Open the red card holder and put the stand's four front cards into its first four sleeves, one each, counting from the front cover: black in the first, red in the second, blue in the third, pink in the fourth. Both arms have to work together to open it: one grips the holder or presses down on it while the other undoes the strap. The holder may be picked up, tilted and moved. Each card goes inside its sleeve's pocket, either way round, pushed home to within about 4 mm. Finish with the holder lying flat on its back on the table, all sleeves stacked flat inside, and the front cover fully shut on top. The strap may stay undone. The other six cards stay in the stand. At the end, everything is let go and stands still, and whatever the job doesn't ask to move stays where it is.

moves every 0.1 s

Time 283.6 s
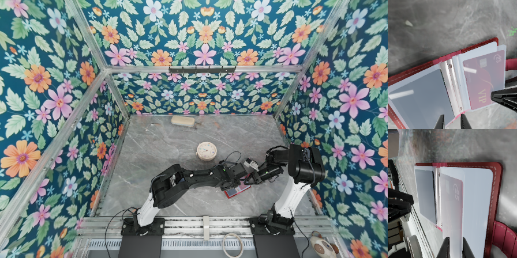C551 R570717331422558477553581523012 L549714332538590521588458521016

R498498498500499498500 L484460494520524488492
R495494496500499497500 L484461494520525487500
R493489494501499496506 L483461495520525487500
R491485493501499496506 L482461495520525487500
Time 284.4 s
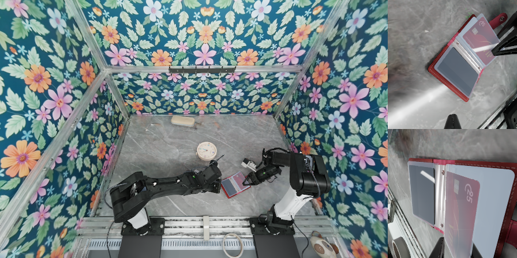C551 R567715329433572481564569535024 L531702328557578524581451467001

R480475491501508494505 L476470504520528487500
R478476490503509493500 L474472505520528487500
R476479488504509492500 L473474506520529487500
R477481489504510491500 L473476507521530487500
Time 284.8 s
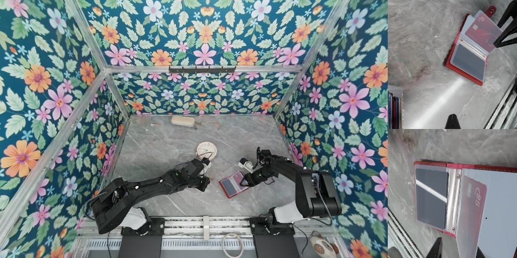C551 R562712327444582490573555542027 L519699330566572521568453444000

R477485490505510491500 L473476506521531487500
R478488489505511491500 L473477505521532487500
R478491489506511491500 L472478503521533488500
R479493490506511490505 L470482500521534489500
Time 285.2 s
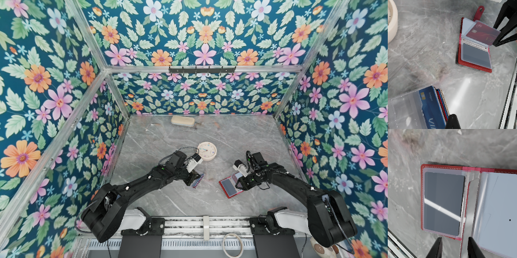C551 R555711323456590502580538546028 L507696336575564516551459424000

R480496490507511490505 L471487496520534490500
R481499491508511490500 L472490495520535489500
R488489494505510495500 L477493497520534489500
R495478498502510499500 L480495500520533489500
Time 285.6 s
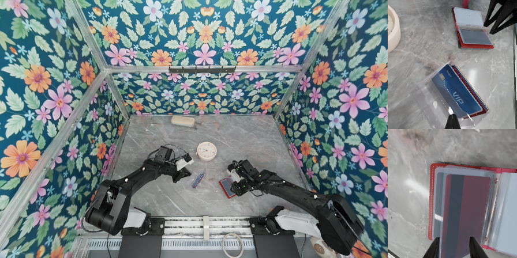C551 R549712320469594511585522547032 L495697338580560505528470409000

R499477501499509503500 L491490496516526489500
R498472499498506504500 L494491496514524489500
R497471496497504505500 L494492497513521489500
R498470494496503505500 L493495501512519489500
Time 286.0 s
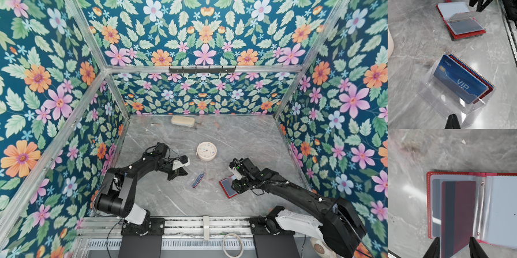C551 R550708323471594516588520543032 L491699338582557495507481402000

R497474493496502506500 L495493499509514491500
R496481492495501505500 L498491497507513491500
R496486490495501505500 L499489498506511491500
R494486491495501506500 L498491500505509491500
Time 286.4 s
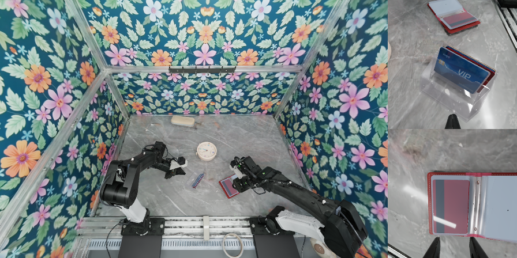C551 R551706323472595515589519542032 L488701339582556489495489401000

R493486492496501506500 L498492499504508491500
R493486493496501506500 L499492499504508491500
R493488494497500506500 L499491500504507491500
R494492493497500505500 L499491500503506491500
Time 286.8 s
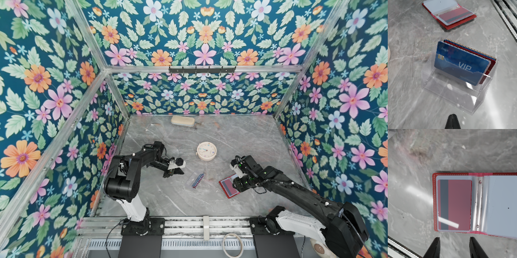C551 R550703322469594515588522542032 L486703339582555486487494401000

R496497494497500503500 L501489499501504492500
R498499496 L503487498500503492500
L505486498499501493500
L505487498498500493500
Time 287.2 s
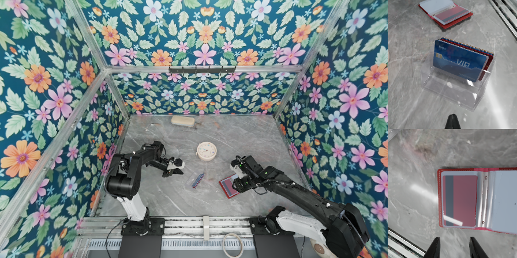C551 R549702321468594512588525540032 L485703339582555484483497401000

L505487498497499493500
L505487498497499493500
L504489499497499494500
L503491500498499495500
